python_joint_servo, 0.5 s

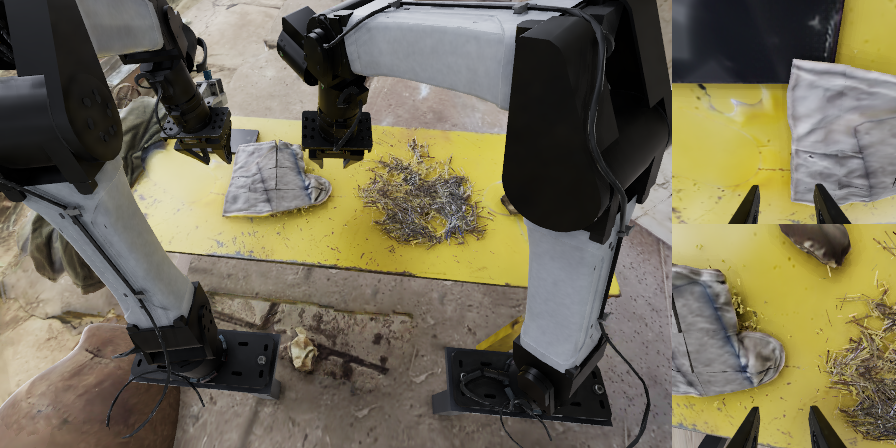R joints 44 116 96 -61 1 37, 312 64 94, 14 11 -98, 11 -99 -9, 37. L joints 11 106 77 -61 4 10, 333 282 64, 1 -7 -100, 1 -100 7, 40. Camera -75 13 542, 51 7 -86, 8 -100 -3
right.servo_j([0.769, 2.022, 1.680, -1.057, 0.021, 0.652])
right.gripper.move(0.037)
left.servo_j([0.197, 1.856, 1.352, -1.072, 0.072, 0.175])
left.gripper.move(0.040)

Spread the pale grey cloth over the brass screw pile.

right.servo_j([0.461, 1.739, 1.367, -1.143, 0.119, -0.154])
right.gripper.move(0.072)
left.servo_j([0.251, 2.095, 1.513, -1.002, 0.010, 0.235])
